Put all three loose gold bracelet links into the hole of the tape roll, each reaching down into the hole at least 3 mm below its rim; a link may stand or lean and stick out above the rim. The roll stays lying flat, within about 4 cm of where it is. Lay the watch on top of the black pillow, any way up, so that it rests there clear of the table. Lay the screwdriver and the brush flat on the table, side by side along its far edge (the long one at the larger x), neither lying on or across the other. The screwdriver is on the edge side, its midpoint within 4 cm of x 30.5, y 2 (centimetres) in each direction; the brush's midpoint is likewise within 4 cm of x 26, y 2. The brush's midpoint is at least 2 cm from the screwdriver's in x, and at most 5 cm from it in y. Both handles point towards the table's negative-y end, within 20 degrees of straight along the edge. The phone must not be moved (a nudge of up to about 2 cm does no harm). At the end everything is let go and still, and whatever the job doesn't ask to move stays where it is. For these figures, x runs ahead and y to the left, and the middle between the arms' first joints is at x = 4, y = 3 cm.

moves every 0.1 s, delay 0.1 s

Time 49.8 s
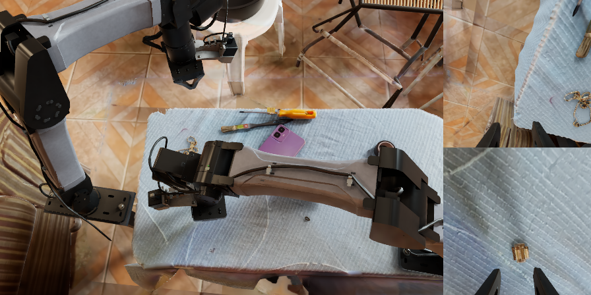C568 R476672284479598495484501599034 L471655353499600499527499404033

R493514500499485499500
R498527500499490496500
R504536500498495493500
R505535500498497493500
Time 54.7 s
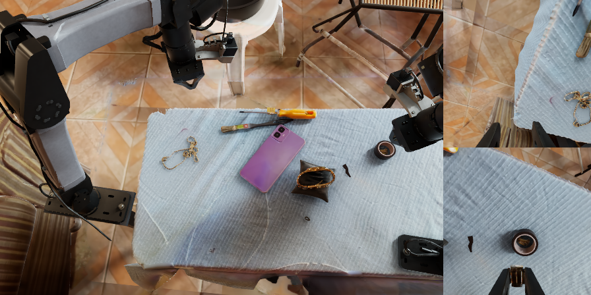C568 R580657316487597519592505538016 L471655353499600499527499404033

R504532509505502498490
R504530508504502497490
R505527508505502497504
R505518507505502498500
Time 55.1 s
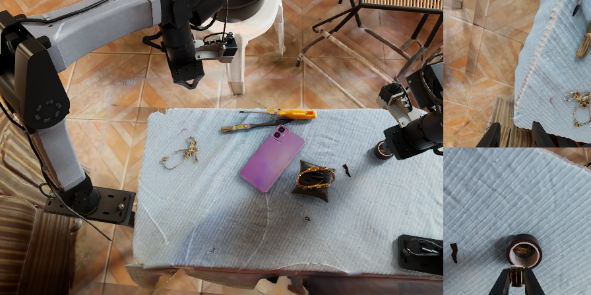C568 R581666315489598516593505537016 L471655353499600499527499404033

R505511506505502498500
R505504507506502498490
R505502506506501498490
R506501505505501497504
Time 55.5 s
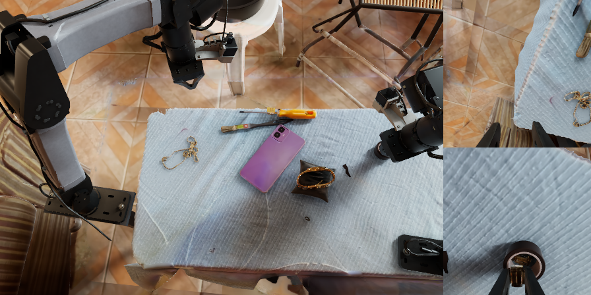C568 R581671315489598516593505537016 L471655353499600499527499404033

R506500504505501497500
R506500504505501497500
R506500504505501497490
R505499504504501498490
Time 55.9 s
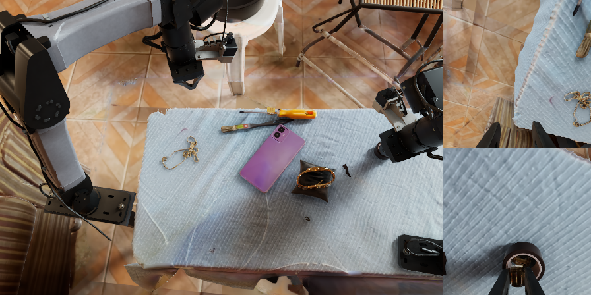C568 R581672315489598516593504537016 L471655353499600499527499404033

R503497504504501499504
R502497504503501499500
R501497502
R500498501501500500490
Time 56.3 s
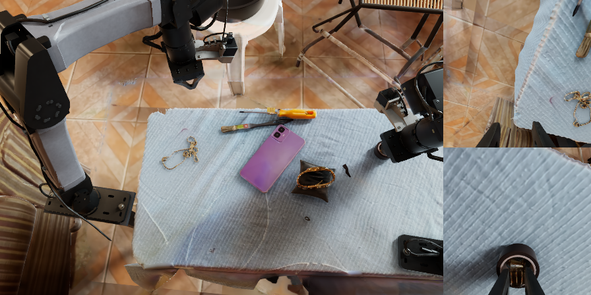C568 R582672316491598519593501537016 L471655353499600499527499404033

hold
R499499500500500501504
hold
hold
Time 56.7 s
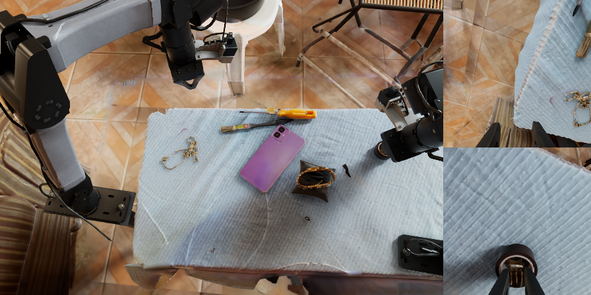C568 R582672316491598520593501537016 L471655353499600499527499404033

R500500499500500500524
R500500498499500500524
R501495496499500500516
R502491493
